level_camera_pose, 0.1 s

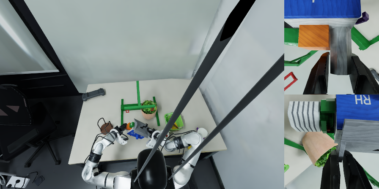R 39 848 369, -45 58 67, -76 -64 5, 6. L -127 810 377, 45 47 76, -64 76 -9, 24. Camera 1023, -1 78 62, 100 1 0
R510712342455558567424436505006 L468703344545547576436576491024

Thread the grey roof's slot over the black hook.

R509713342455559567424436505000 L468703344545547576436576491000
